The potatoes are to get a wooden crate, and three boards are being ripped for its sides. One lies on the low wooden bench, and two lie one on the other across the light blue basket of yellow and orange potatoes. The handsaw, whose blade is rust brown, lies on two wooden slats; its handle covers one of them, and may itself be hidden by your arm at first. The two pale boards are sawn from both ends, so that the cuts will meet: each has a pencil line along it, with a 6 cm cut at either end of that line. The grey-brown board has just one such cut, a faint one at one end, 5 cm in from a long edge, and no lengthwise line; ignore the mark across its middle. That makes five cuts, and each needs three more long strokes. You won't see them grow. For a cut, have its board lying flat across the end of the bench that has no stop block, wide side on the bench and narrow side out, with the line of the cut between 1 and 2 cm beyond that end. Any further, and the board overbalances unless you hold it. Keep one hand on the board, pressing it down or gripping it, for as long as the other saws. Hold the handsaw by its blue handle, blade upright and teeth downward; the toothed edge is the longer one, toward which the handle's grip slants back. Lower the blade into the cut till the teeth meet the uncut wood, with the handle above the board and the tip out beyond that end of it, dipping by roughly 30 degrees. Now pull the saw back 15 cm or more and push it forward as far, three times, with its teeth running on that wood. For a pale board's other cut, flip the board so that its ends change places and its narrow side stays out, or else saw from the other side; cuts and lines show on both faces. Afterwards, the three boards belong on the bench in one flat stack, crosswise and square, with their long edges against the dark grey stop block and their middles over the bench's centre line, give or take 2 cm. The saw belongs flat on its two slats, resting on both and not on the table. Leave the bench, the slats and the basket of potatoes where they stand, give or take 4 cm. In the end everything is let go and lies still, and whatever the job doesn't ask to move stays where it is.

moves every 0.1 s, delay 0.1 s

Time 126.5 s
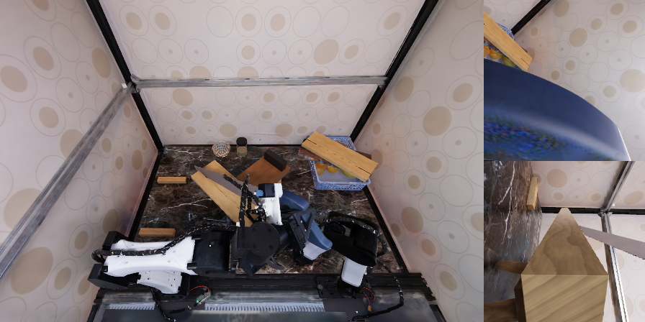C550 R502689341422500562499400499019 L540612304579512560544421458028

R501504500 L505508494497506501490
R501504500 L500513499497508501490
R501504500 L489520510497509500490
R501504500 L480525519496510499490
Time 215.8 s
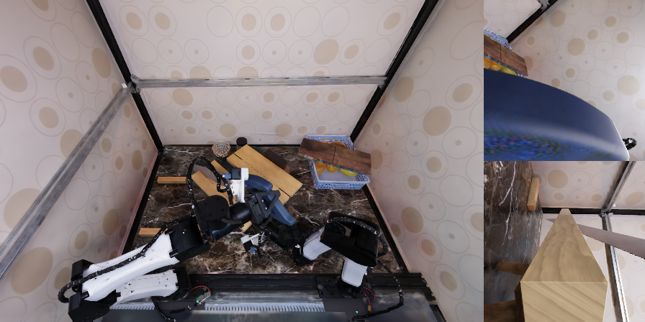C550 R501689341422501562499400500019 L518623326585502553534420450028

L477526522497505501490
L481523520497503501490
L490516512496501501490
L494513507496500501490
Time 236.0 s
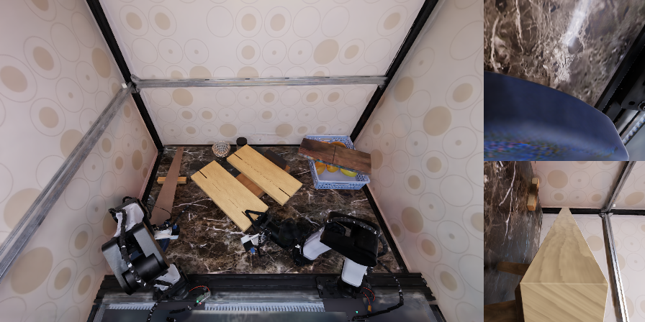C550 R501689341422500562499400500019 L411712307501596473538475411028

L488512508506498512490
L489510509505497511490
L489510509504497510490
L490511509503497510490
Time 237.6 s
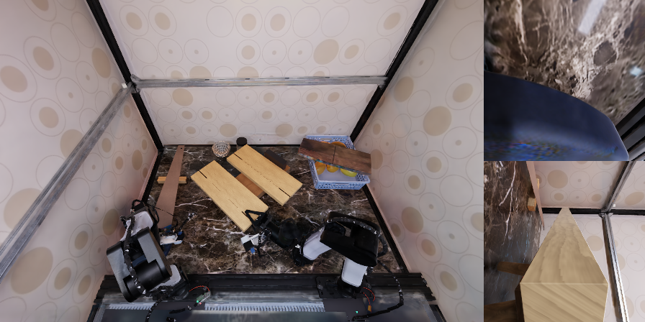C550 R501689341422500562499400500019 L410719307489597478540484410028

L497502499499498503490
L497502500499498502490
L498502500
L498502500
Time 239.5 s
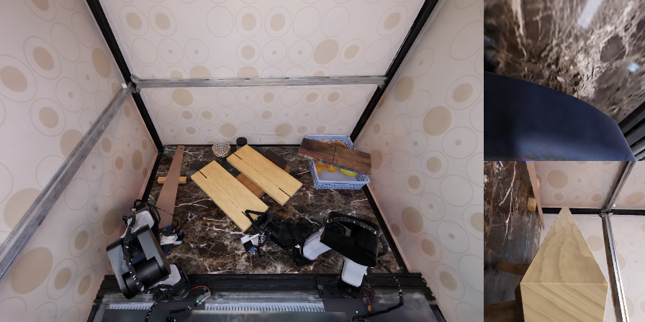C550 R501689341422500562499400500019 L409720307486596475542483411043

hold
hold
L504491498499499498500
L508482496497498498500
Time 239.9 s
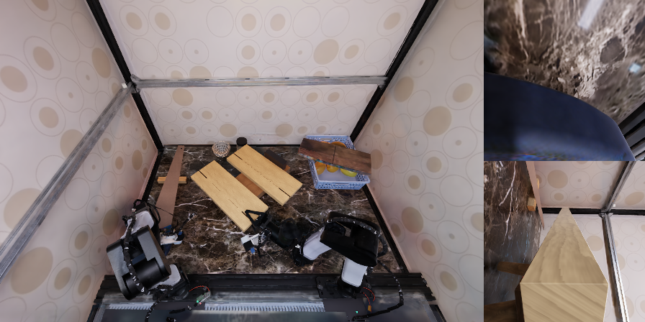C550 R501689341422500562499400500019 L409720307487596476541483411043

L510472496496498497500
L510467497495497498500
L509464510500499498500
L506463522506500499500
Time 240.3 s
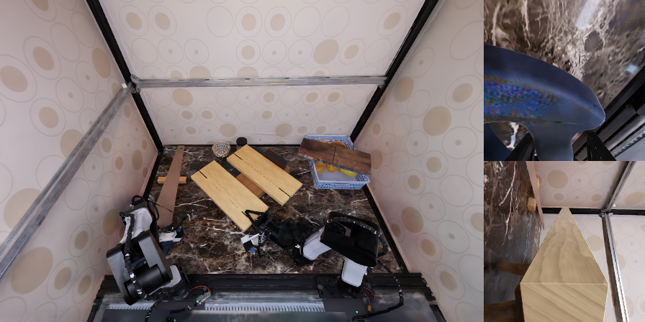C550 R501689341422500562499400500019 L411711308488596475542482411043

L511467541518504499515
L518473555527507498515
L524477567535511498508
L523478578542513498500
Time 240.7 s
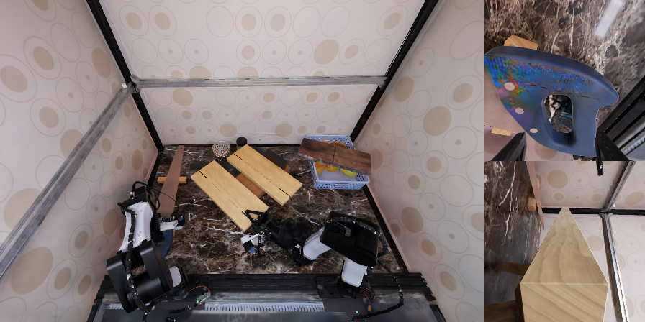C550 R501689341422500562499400500019 L415701322487599497533502406058

L519476585548513499500
L517475586550513499500
L516474582551514500500
L515469581552515501500
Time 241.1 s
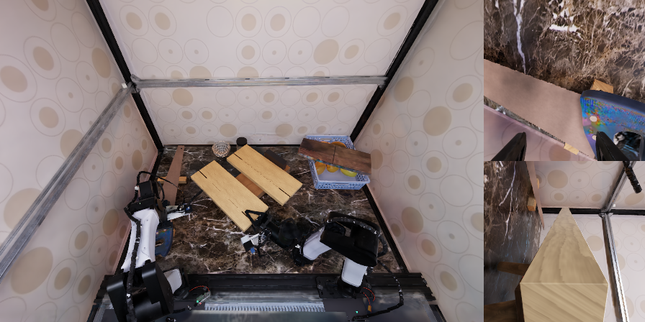C550 R501689341422500562499400500019 L420697342491591541522542412058

L515464575553516501500
L516459569553517502500
L521456558552518502500
L525453549551520503500
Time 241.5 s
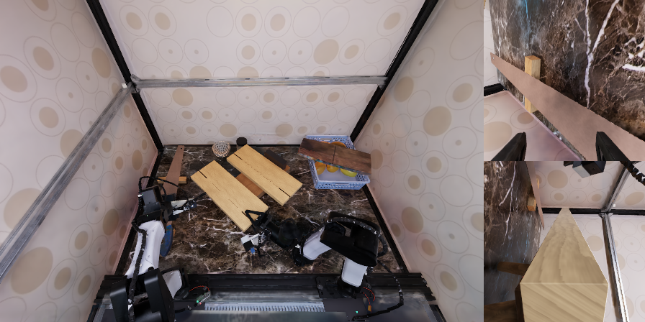C550 R501689341422500562499400500019 L425695358499567574511574434058

L532451537550523503500
L538450527549525503500
L547455512545529502500
L555459500542532501500
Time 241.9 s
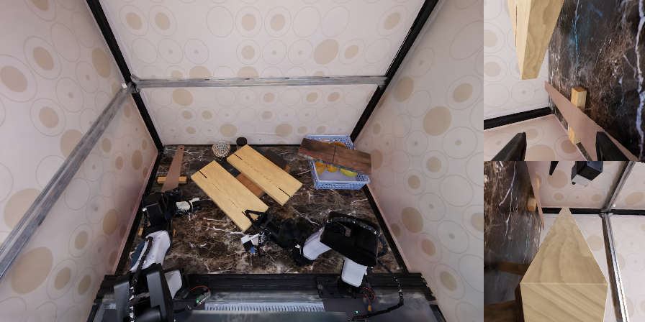C550 R501689341422500562499400500019 L434691364517536592501593463058

L561467487536535500500
L564474478531536499500
L559480473524533498500
L554484471519531497500
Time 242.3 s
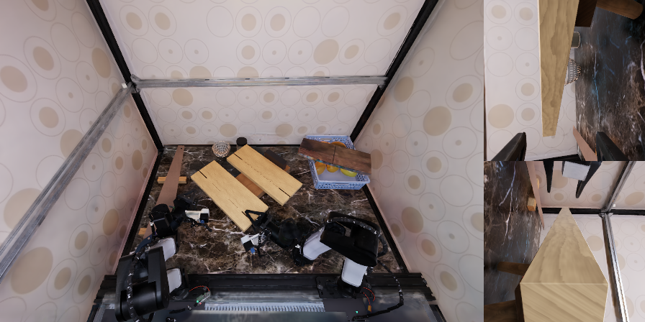C550 R501689341422500562499400500019 L452691359548515586496599485058

L543485474515525497500
L536488477511521497500
L526490482508515498500
L519493487505511498500
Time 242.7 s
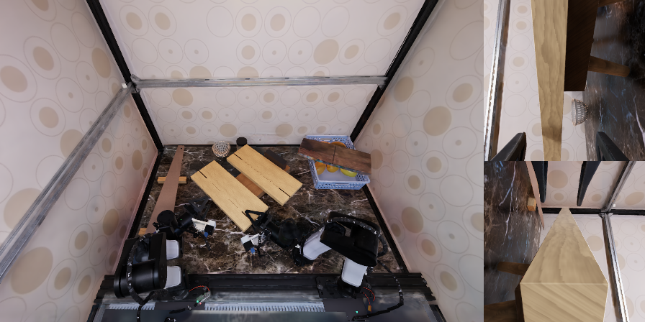C550 R501689341422500562499400500019 L463690352567508574496600493058

L511495492503507498500
L507496495502504498500
L504496497502502498500
L504495498502501498500
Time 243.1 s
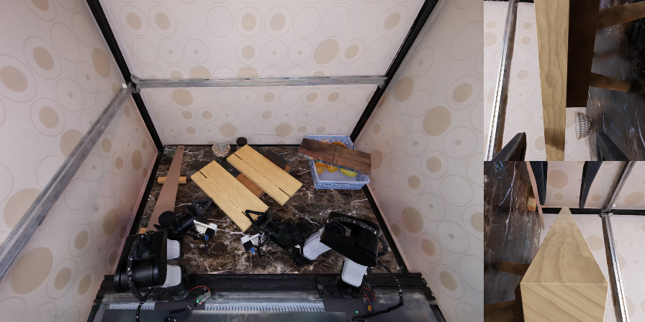C550 R501689341422500562499400500019 L465690351570506571496600495058

L503496498
L503496498
L502497499
L501497500
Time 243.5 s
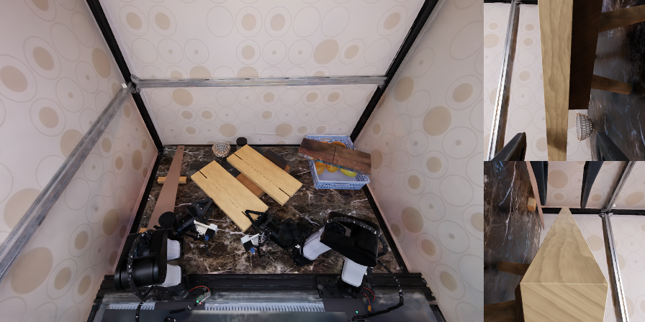C550 R501689341422500562499400500019 L466690350571505571497600496058

L500498500
hold
hold
hold
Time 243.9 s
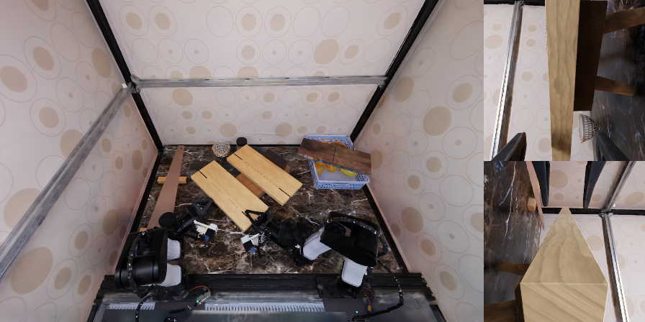C550 R501689341422500562499400500019 L466689350571504570498600497058

hold
L502498507501498500500
L504495514503496499500
L510495519503496499500
L511492523504496499500
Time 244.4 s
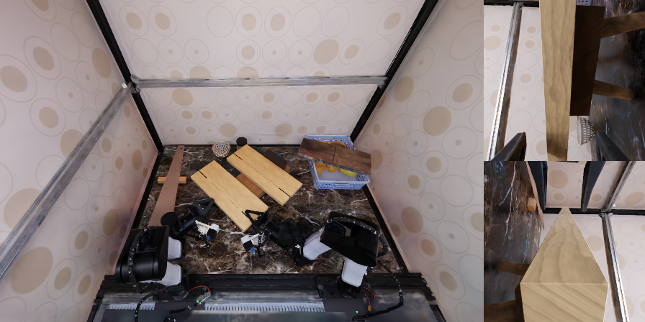C550 R501689341422500562499400500019 L469691351571505570498600495058

L507489521505496499500
L505490518505496499500
L505493515504497499500
L507494514503498499500
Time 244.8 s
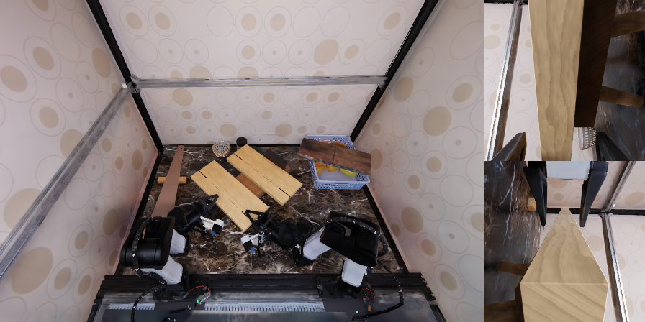C550 R501689341422500562499400500019 L473690356571503570499600497058

L506493513503498499500
L502492511503498500500
L503494509503499500500
L504495509
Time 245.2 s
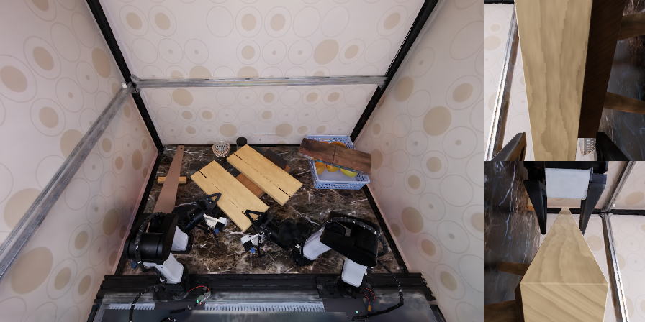C550 R501689341422500562499400500019 L475689358571502570499600497058

L506497508502500500500
L503496508
L500495507
L499494506
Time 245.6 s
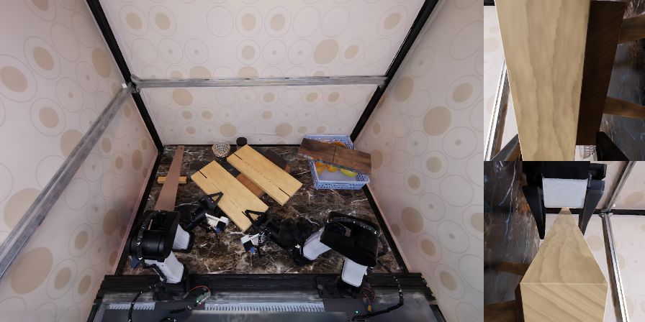C550 R501689341422500562499400500019 L476690358572503569499600497058

L499494506
L499494506502499500460
L499494505502499500460
L499495504502499500460
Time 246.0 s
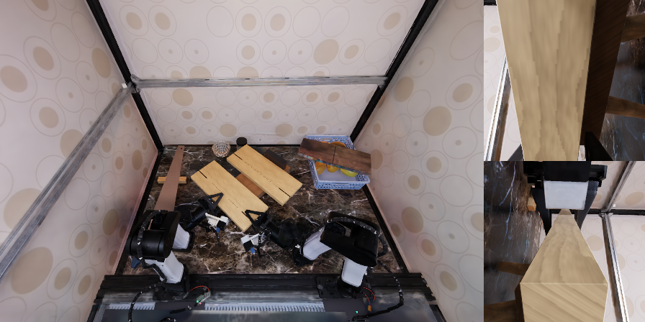C550 R501689341422500562499400500019 L476689359572501570499600499019

L499499502500499500481
L499499502500499500481
L499499502500499500481
R500499500500500500540 L499499502
R500498500500500500540 L499499502
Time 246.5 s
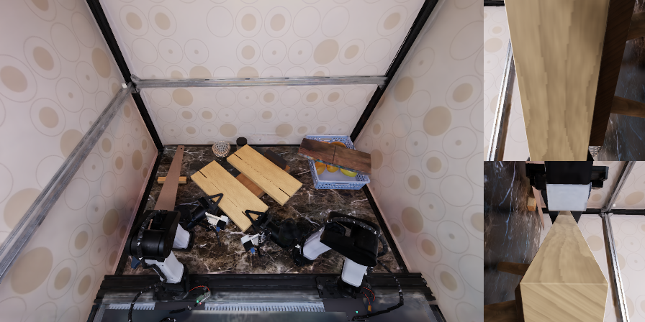C550 R501690341422502562498400501028 L476689359572501570499600499019

R499495500501500501540 L499499502
R496481502504499506521 L499499502
R496478502504499507515 L499499502
R495474502505499509505 L499500502
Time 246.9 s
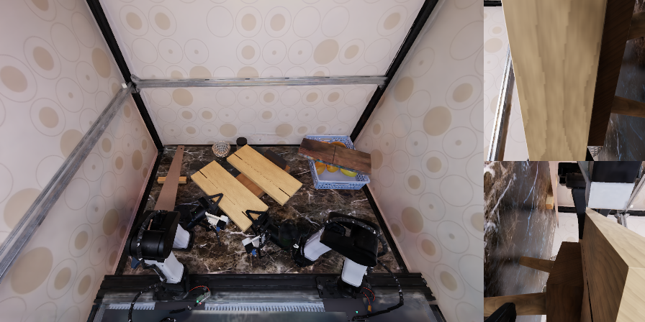C550 R503696340423511562490401505078 L476689359572501570499600499019

R494471502506499510500 L499500502
R495472502506499510500 L499500502
R495473502506499510500 L499499502
R495474502505499509500
R495475501505499509500
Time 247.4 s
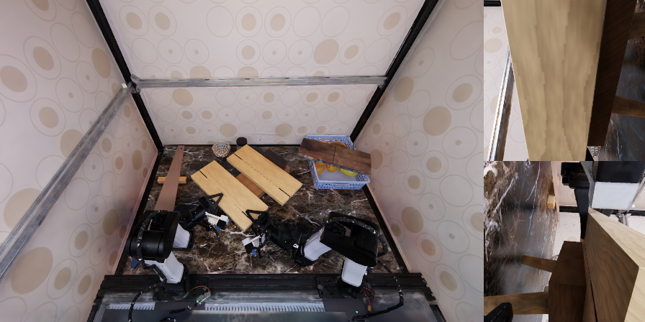C550 R503696340423511563490401505078 L476689360572501569499600499019

R495475501505499509500
R496477501505500508500
R497479500505500508500
R498482500504500507500
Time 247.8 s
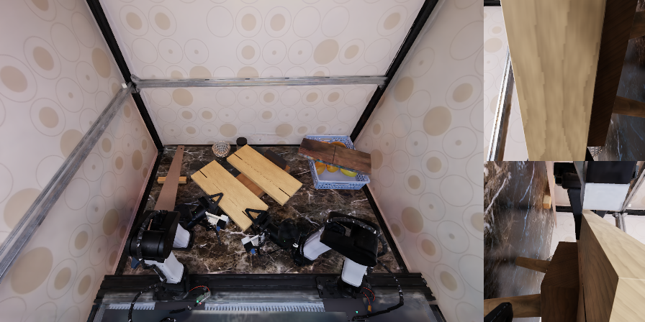C550 R502693341423507563493400503078 L476689360572501570499600499019

R499486499503500505500
R499492499502500503500
R500496499
hold
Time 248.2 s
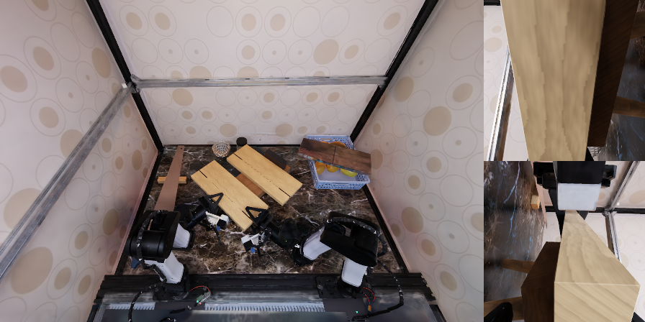C550 R502690341422502563498400500078 L476689360572501570499600499019

hold
hold
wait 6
L500502499497500500490
L500503499493500500490
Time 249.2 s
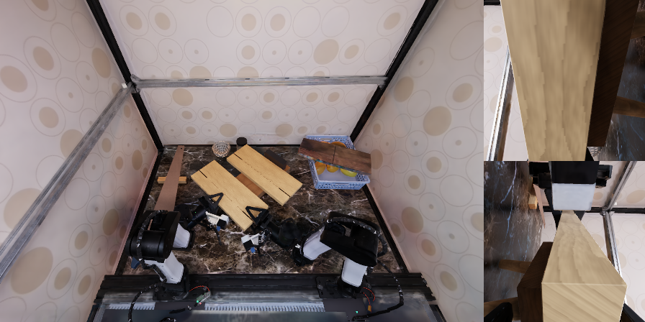C550 R502689341422501563499400500078 L476689360572502570499600498019

R502499491500492500500 L500494499495500500490
R503497481500485501500 L500486499498501500490
R514497474500480501500 L501483500501502500490
R523495472501479501500 L502478501505502500490
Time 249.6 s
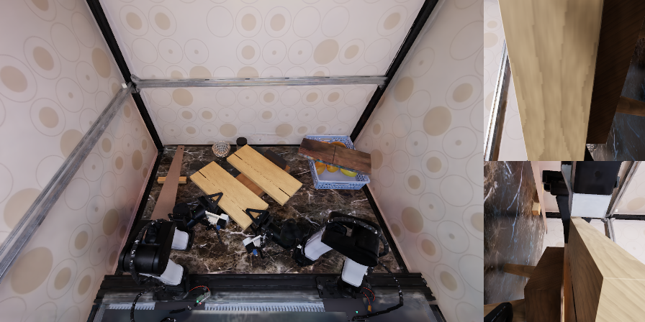C550 R503691337417503556497400501078 L476687359570506571499600493019

R529494474501480502500 L503480501507503500490
R529493476501482502500 L503481501508503500490
R524494480501485502500 L503481501508503500490
R520495483501488502500 L503481501508503500490
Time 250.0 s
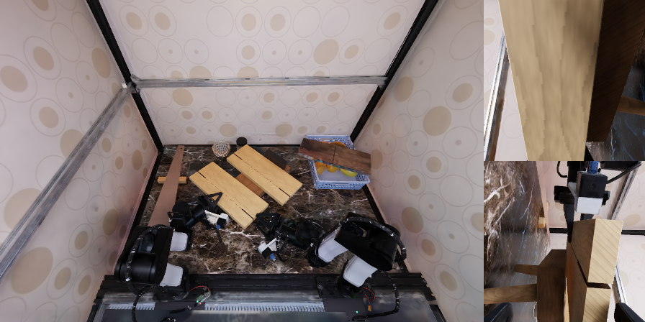C550 R514690333410503544497400502078 L476687359570507571499600491019

R514497488501491501500 L503481501508503500490
R512498492501494501500 L504481501509504500490
R507497495501496501500 L504482501509504500490
R504497495 L503482502509503500490
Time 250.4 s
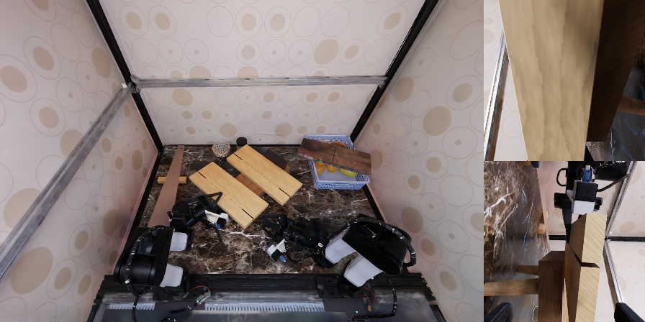C550 R518690331408503539497400501078 L476687359570507571499600491019

R502498496 L503486501501503498490
R502498497 L502491500493502496490
R503499497 L502484498485502491490
R503499498 L502476496479501487490
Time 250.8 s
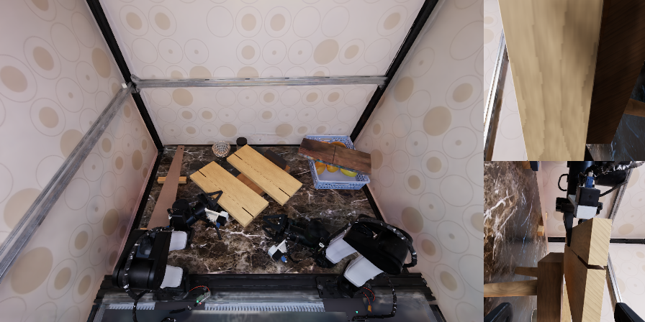C550 R518689330407502537498400501078 L476684360570509571502599485019

R502499499 L501453499476501480490
L500436501474500475490
L497426504471500469490
L495425506468500465490
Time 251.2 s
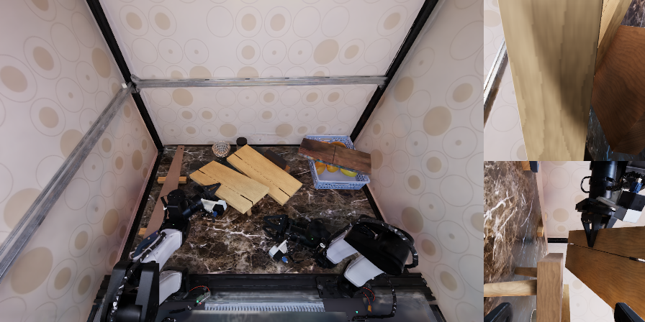C550 R518689330407502537498400501078 L475664361571507570523592467019

L494438506463500462490
L494450506460500460490
L496463504458501459490
L497469503459501459490
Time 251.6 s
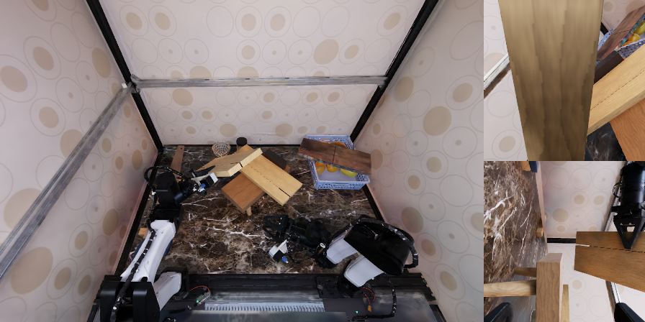C550 R518689330407502537498400501078 L472644364571504570557555439019

L498474503460501459490
L498478503461501459490
L499483503461501459490
L500486502461501459490
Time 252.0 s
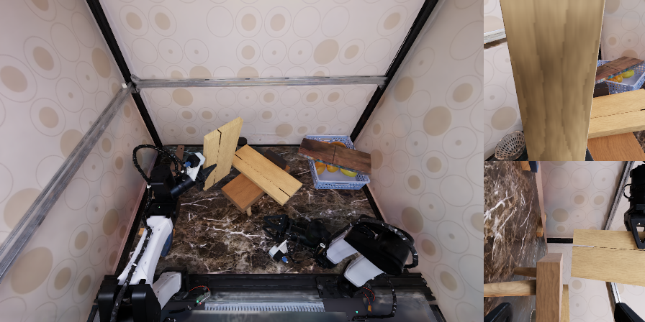C550 R518689330407502537498400501078 L471640365571504570570508429019

L501490501462501460490
L502491500463500460490
L503495498465500460490
L504500497466500460490
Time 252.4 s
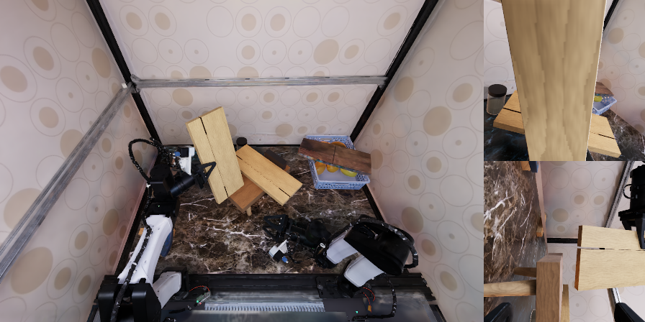C550 R518689330407502537498400501078 L471640366571504570563453438019

L506508495468500460490
L507514493469500460490
L510519489474501462490
L510519487480502463490
